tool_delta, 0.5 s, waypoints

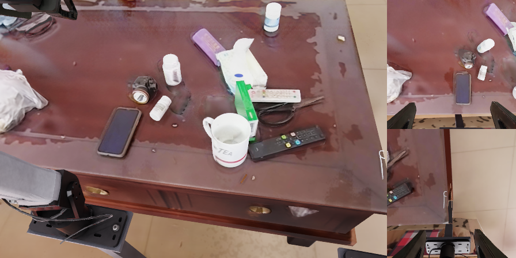R 395 339 301, 2 99 15, 97 2 -22, 61. L -284 251 451, 10 88 47, 98 -1 -18, 92. Camera 554, -7 81 58, 100 9 0

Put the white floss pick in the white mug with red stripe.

R472481594499457503474
